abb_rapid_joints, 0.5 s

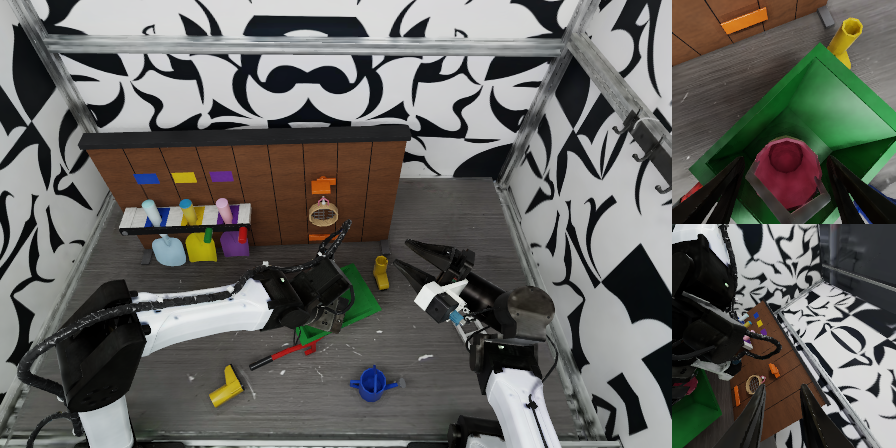R joints -7 46 24 45 -65 -36, 241 -182 339, 51 84 16, 40 -40 82, 37. L joints -58 106 76 -33 -18 -35, 278 -35 95, 48 -17 -86, -32 -95 1, 89. Camera -127 -58 870, 63 -2 -78, 0 -100 2
T_ROB_R: MoveAbsJ [-7.3,46.4,24.2,44.5,-64.7,-36.2], vmax, fine, tool0;
T_ROB_R: g_MoveTo 37.4;
T_ROB_L: MoveAbsJ [-58.1,106.3,75.9,-33.3,-18.2,-34.8], vmax, fine, tool0;
T_ROB_L: g_MoveTo 88.6;

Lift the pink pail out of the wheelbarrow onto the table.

T_ROB_R: g_MoveTo 38.6;
T_ROB_L: MoveAbsJ [-58.1,107.4,76.2,-33.4,-18.1,-34.3], vmax, fine, tool0;
T_ROB_L: g_MoveTo 49.5;
